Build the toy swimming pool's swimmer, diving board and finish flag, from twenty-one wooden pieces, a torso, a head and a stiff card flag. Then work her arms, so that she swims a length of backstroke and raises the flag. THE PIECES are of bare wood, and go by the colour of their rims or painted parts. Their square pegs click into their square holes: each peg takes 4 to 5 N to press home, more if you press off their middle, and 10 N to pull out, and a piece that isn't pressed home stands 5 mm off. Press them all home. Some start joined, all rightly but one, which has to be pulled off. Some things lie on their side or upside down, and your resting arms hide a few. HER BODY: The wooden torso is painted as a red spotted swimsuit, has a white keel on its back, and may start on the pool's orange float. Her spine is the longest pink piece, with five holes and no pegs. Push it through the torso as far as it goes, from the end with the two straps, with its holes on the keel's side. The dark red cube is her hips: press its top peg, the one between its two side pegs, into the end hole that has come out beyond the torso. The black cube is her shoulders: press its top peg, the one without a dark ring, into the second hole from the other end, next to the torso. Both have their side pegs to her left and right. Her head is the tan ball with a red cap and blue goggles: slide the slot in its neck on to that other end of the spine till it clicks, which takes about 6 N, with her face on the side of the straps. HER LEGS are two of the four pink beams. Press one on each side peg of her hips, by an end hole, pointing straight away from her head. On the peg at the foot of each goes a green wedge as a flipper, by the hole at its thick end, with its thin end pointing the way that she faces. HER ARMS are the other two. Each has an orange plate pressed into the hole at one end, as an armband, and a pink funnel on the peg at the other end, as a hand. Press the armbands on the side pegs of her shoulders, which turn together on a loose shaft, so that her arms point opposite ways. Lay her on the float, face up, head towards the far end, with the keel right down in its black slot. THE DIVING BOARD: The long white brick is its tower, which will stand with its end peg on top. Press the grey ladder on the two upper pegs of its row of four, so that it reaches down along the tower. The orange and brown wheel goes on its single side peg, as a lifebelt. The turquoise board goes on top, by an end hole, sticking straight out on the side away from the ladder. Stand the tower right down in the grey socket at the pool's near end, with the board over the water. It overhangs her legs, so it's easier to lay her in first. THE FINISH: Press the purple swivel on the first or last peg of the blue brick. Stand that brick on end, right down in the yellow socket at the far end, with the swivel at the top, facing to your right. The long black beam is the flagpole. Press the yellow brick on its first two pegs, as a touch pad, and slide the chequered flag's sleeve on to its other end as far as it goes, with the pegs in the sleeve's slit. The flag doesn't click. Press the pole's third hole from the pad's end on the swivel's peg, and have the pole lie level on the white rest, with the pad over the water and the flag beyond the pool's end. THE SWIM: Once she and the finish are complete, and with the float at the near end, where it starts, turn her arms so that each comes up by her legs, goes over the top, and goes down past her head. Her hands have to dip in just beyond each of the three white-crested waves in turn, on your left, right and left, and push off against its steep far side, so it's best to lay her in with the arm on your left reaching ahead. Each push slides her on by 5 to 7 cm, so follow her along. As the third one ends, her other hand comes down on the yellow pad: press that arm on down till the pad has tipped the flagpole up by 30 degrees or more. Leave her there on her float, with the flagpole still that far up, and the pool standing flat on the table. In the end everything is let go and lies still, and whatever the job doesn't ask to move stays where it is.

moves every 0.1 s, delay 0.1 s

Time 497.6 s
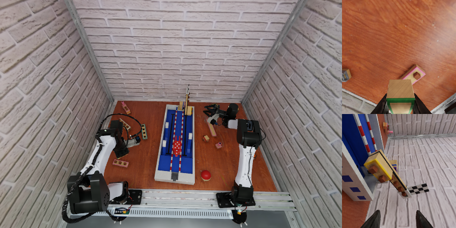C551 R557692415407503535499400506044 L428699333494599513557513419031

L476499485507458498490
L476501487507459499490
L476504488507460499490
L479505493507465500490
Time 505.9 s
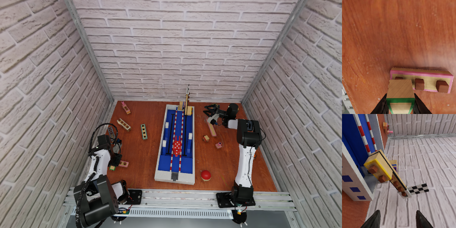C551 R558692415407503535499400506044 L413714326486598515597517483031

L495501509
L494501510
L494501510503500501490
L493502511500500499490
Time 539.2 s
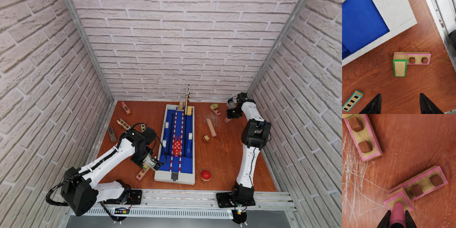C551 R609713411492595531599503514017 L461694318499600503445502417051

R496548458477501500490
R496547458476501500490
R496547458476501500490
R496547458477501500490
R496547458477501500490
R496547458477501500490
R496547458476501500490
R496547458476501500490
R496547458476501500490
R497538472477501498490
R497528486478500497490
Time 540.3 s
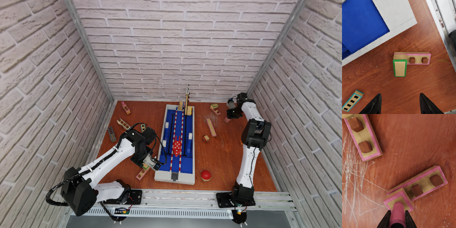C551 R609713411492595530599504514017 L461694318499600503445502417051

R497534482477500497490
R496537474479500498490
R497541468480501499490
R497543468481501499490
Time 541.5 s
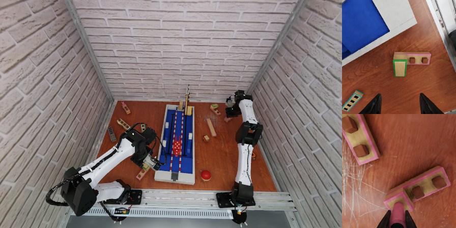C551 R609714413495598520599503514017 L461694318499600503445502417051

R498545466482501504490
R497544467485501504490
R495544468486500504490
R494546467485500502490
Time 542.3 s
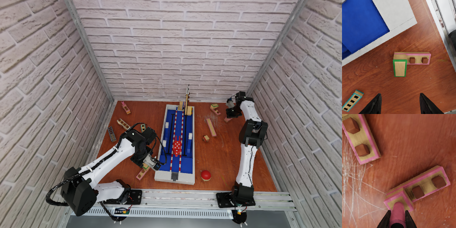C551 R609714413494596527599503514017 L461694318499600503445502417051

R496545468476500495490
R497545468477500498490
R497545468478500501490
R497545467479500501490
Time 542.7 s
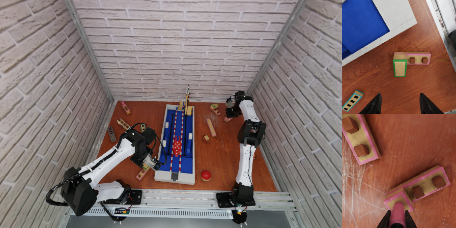C551 R609714413495597524599502514017 L461694318499600503445502417051

R497545467480500501490
R497545467480500500490
R497545467480500500490
R497545467480500500490
R498545467480500500490
R498545467480500500490
R497545467480500500490
R497545467480500500490
R497545467480500500490
R498532477486500500490
R500518487492500500490
R500506493496500500490
R500494500500500500490
R500488498
R500483497
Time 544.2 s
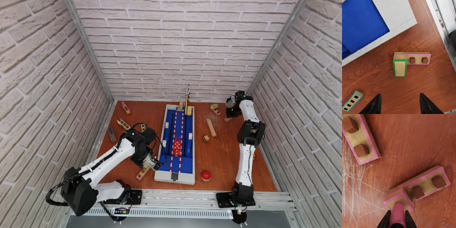C551 R609714413494597523599503514017 L461694318499600503445502417051

R501484498
R502487498
R501492496
R501495497
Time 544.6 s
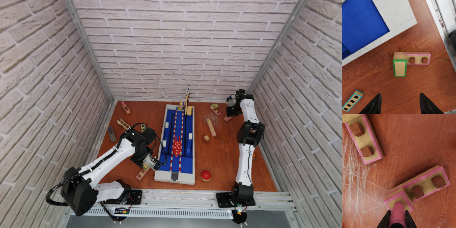C551 R609711413493597523599503514017 L461694318499600503445502417051

R502495498
R502495499
R502494500
R502494500
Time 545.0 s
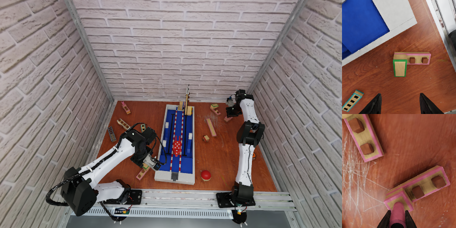C551 R609711412493597522599504514017 L461694318499600503445502417051

R502494500
R502494500
R502494500
R502494500
R502494501
R502494501
R503494501
R502494501
R502494501
R502495500
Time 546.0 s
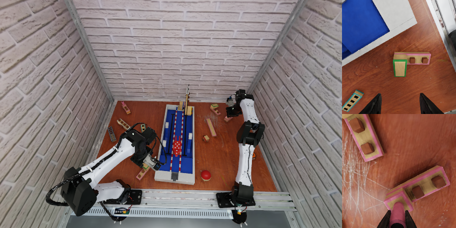C551 R609711412493597522599504514017 L461694318499600503445502417051

R502495500
R502496500
R502496500
R502496500
R502496500
R502496500
R502496500
R502491500 L495496511502493498500
R502485500 L491493523505485496500
R501483499 L485491538508476493500
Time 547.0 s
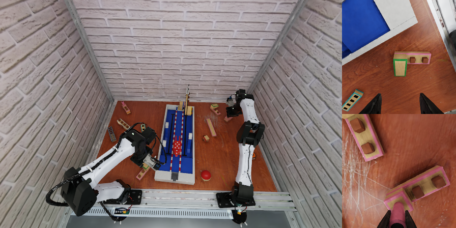C551 R609709413494597523599503514017 L460693320500600505450504414051

R500488496499499499490 L484491546510471490500
R499497491496499499490 L483493551511468489500
R499499493496498499490 L484494553512467488500
R498500494497497499490 L485496555513466487500
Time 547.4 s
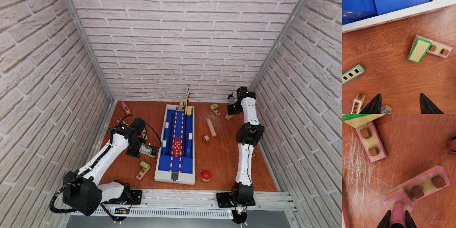C551 R609704412494597524599503514017 L452691334504599515481515403051

R498500495497497499490 L486496557514466487500
R496499493497496499490 L485496559514465486500
R494496494498495499490 L485496561515465486500
R487490488498488498490 L484496562516464486500
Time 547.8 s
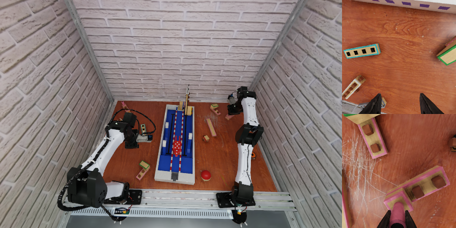C551 R608704411493597522599503516017 L446691349506596527518525405051

R480483482498481498490 L483496562516464486500
R469474468498472498490 L482497563517463486500
R462456462503466498490 L480496565517463486500
R460445460509462500490 L479497565518462487500
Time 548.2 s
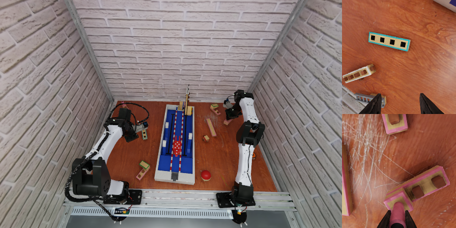C551 R601706399490599506593507535017 L440693364505592539553531421051

R460447458512460501490 L477496567518462487500
R463464450509460502490 L475496566518461488500
R465478444507461502490 L473496567519460489500
R468488441506462503490 L471497566519459489500
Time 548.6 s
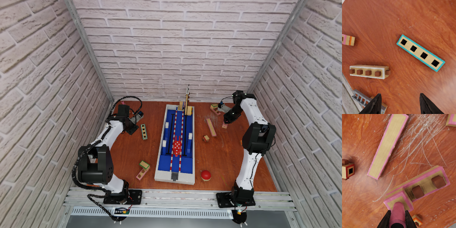C551 R590695381486599506574507566017 L435695381499587549580530448051

R470492439506463503490 L470498565519459489500
R473494439507464504490 L468499565519458489500
R475498439507466504490 L467499564519458490500
R477504438507467505490 L467501563519458490500
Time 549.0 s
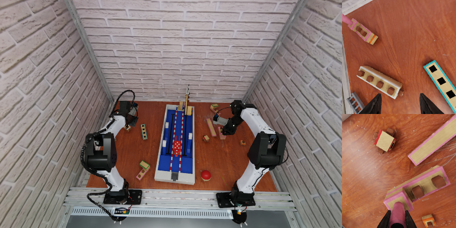C551 R582696359482598500548509587017 L428698398488582556596524485051

R478509438506468505490 L466502561519458490500
R481513440506470506490 L466504558519458490500
R483515443506471506490 L466505555518459491500
R486515453505475506490 L468506548516463492500
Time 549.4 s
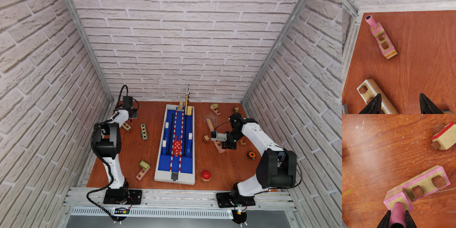C551 R578702337479598497522508597017 L422702416475577558596514523051

R487514462505479505490 L471507541515466493500
R489513475504484504490 L474508530512472495500
R491513482504488504490 L477511523509477496500
R493512491503492504490 L480512516506483498500
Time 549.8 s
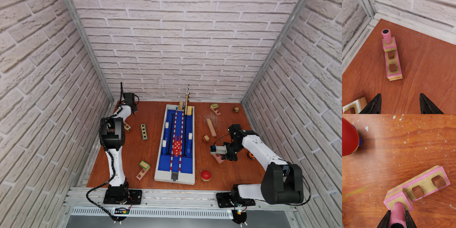C551 R575708327478597495505507600017 L417704427466573559588503548051

R494512495503494503490 L482513512504486499500
R494510498503496503490 L484513508503490501500
R495509499502497503490 L485512507503492501500
R495507499502497503490 L486511506502494502500
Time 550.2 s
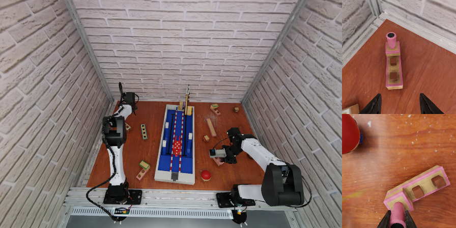C551 R575712326477597496502505600017 L415708430463573557584500555051

R495505498501498503490 L487509507503495502500
R495505497500498503490 L488507508503496503500
R495505496499498503490 L489506508503496503500
R495504496499498502490 L489504508503496503500
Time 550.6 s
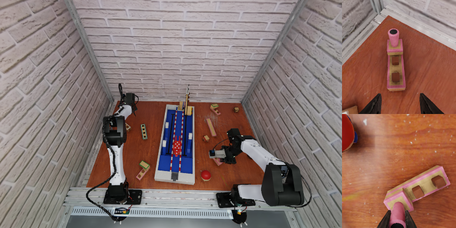C551 R575713327477597498501503600017 L414710430463574556583500556051

R495503495499498502490 L490503507504496503500
R496502495499499502490 L490502506504496503500
R496501495498499502490 L490501506504496503500
R496500494498499502490 L490502505503496503500
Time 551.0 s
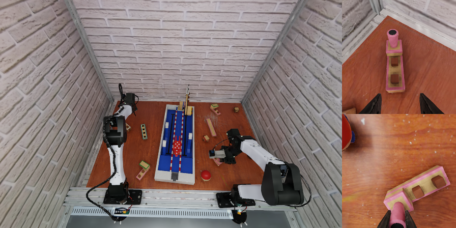C551 R575714327477597498501502600017 L414710431462574556583500556051

R496500494498499502490 L490502505503496503500
R496500494498499502490 L490502505503496503500
R496500494498499502490 L490502505503496503500
R496500494498499502490 L490502505503496503500
R496500495498499502490 L490502505503496503500
R497500495 L491502505503497502500
R498500495 L494500504502498501500
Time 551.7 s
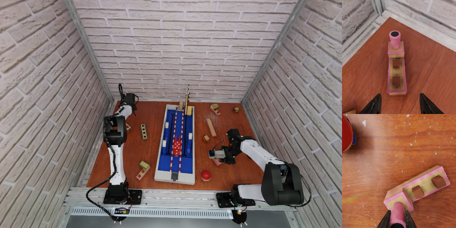C551 R574714327476597498501503600017 L412711431460573556582501558051

R498500495 L497498503
R499500496 L499497502
R499500496 L500498502
R499500496 L500499501
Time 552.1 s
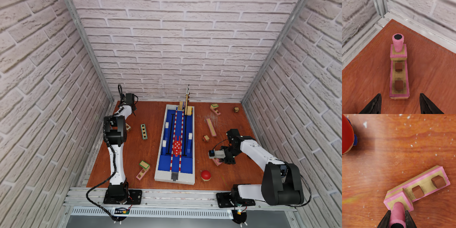C551 R574714327475597497500503600017 L411711432459572556581500559051

R499500496
R499500496
R499500496
R499500496
R500500496
R500500497
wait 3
L496507503
L493513506501499500500
L493513506
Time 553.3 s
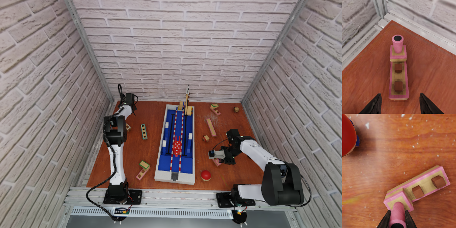C551 R574714326475597497500504600017 L410711433459571557581500559051

L493514505
L495510505
L496507507
L498505505
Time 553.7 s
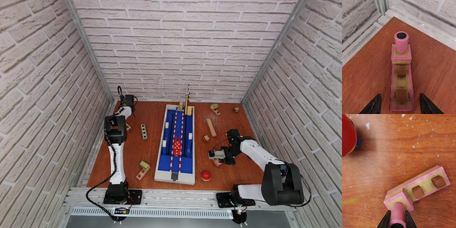C551 R574714326475597497500504600017 L408716434458571556580500560051

L498506504
L499507504
L498508505
L498509505
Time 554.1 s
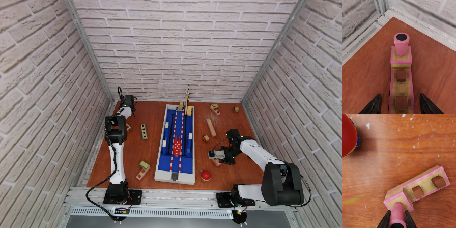C551 R574714326475597496500504600017 L408718435458571557580499560051

L498508504
L499504502
L500502501
hold
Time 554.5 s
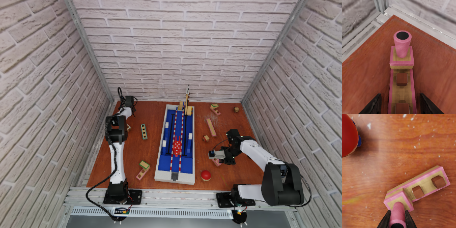C551 R574714326475597496500504600017 L407720436458571556580499561051

hold
hold
L501501501499502500460
L501501500499502500460
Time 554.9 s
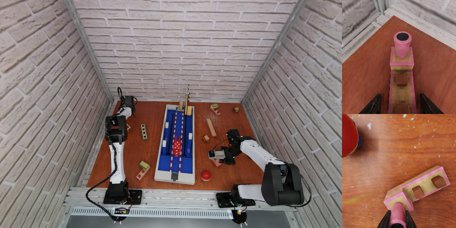C551 R574714326475597496500504600017 L407719436458571556580499561033

L501501501499502500467
L502501500499501500470
L502501500499501500470
L502501500499501499469
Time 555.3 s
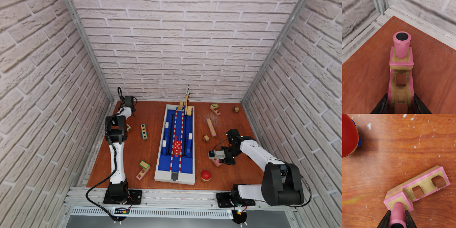C551 R574714326475597496500504600017 L407719436458571557580500560031

hold
L502501500
L502501500
L502501500
L502501500
L502502499
L502502499
L502502499
L502502499
L502502499
L502502499
L501501499
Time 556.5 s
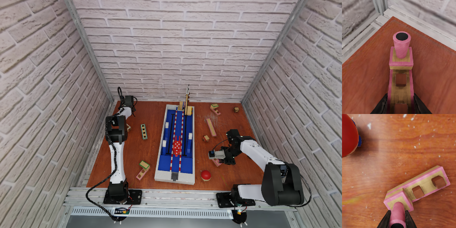C551 R574714326475597496500504600017 L407719436458571556580500560031

L501501499
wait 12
R500500501500500500522
R500500501500500500522
R500500501500500500518
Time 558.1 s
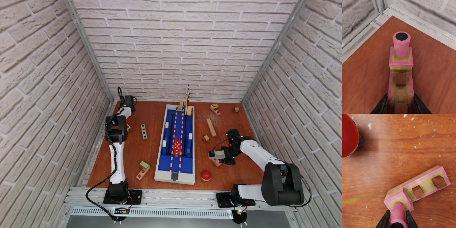C551 R574714325475597495500505600037 L407719436458571556580500560031

R500500503
R500500504
R500500504
R502488504 L501485499
R503476504 L501470498
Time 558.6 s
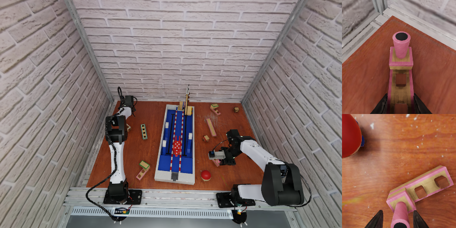C551 R574714325475597495500506600037 L407719436458571556580500560031

R504464505502500500518 L506459497500504500490
R505456506503500500518 L510449496502508501490
R504462503501503499510 L523434492504518502490
R502470500499505498500 L534424488506527502490
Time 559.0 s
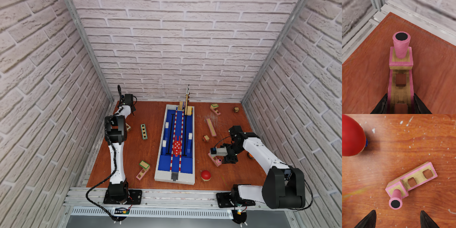C551 R575703327475597498501502600055 L409714433464575555584502554031

R498477501497512497500 L544424485507534502490
R495479505497519496500 L549429486508538501490
R492482510498525495500 L553441486507540501490
R491486512498529494500 L556451485506542501490
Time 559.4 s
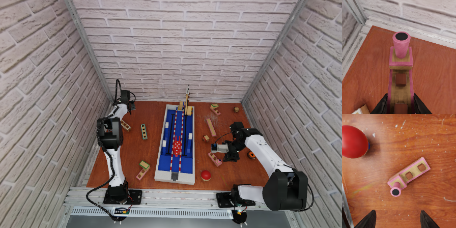C551 R574698328478598498514505599055 L420696427484574565597500524031

R491492514497532493500 L558459483505543501490
R492496516497534493500 L559462480505543501490
R492502518497535493500 L559464479506543501490
R491505519499535493500 L559466477506544501490
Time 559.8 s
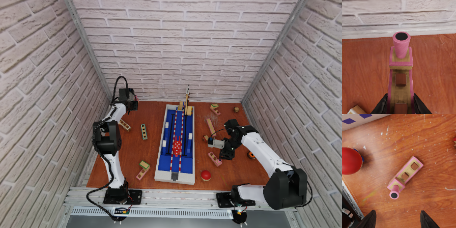C551 R571697330485599498542509591055 L435689420511575565599499484031

R490508521500534493500 L559470475506544500490
R490510524502534493500 L559474474506544500490
R491512525503532494500 L559475474507544499490
R491514524503529495500 L559474476508544499490
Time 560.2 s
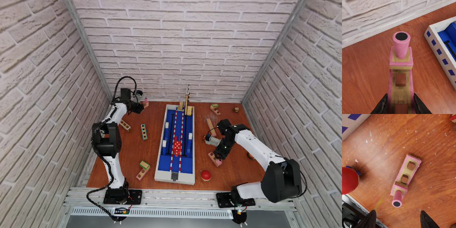C551 R569702332493600495567509574055 L450687412537576554584497446031

R491514523504524496500 L557478477508543498490
R491515521504521496500 L556487476507542498490
R492514519504516497500 L549501477504538498490
R493515516504513498500 L543511478502534498490
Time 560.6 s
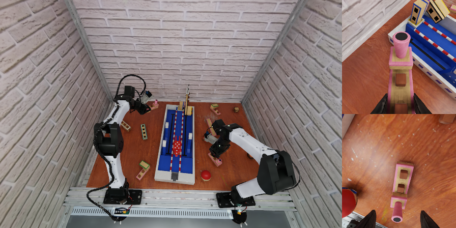C551 R567706335497600496581505558055 L465682405556573539557501418031

R495514514504510499500 L535512481501528498490
R496514511503508499500 L529508485502523497490
R496513509503505499500 L525503489503519497490
R496513508503504499500 L522502491503516497490
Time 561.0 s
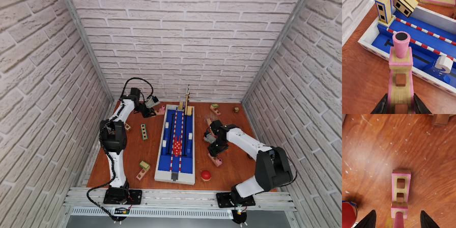C551 R566710337497600497586504551055 L473688400563574524537499407031

R496512507503502499500 L519502493503513497490
R496510508503502500500 L517502494502510496490
R497509508 L515501496502508496490
R497508508 L513500497502507496490
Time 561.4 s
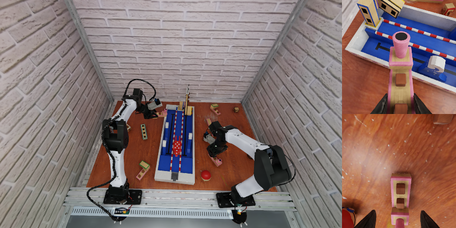C551 R566712337498600497587503550055 L476690398565574519528500404031

R497508507 L513500498501506497490
R497508507 L513500498501506497490
R497506506 L512498499501505497490
R498505506 L510497499501504496490
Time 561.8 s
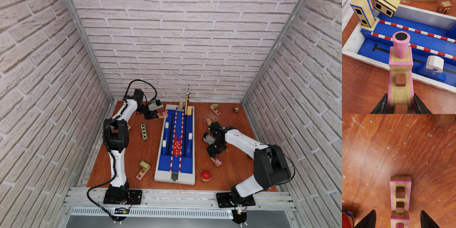C551 R566714337498600498587503550055 L477691397565574516524500403031

R498504506 L509496500501503496490
R498503506 L509496500501503496490
R498503505 L508496500501502496490
R498503505 L508496501501502496490
